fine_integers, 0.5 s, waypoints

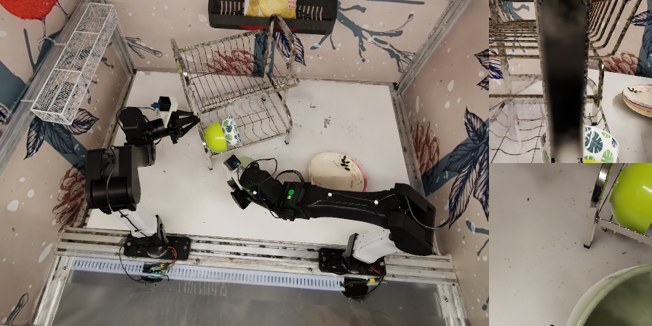R 178 82 153, 49 63 -60, 79 -62 -1, 10. L 358 215 215, 43 -90 0, -90 -43 1, 18. Camera -176 32 951, 47 2 -88, 7 -100 1
17770,8175,15340,-22547,-10862,-11154,969,35820,21470,21485,15382,-9526,15221,1813

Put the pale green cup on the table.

13247,10267,10517,-25727,-13017,-10032,0,35849,21508,21487,15355,-9572,15133,0
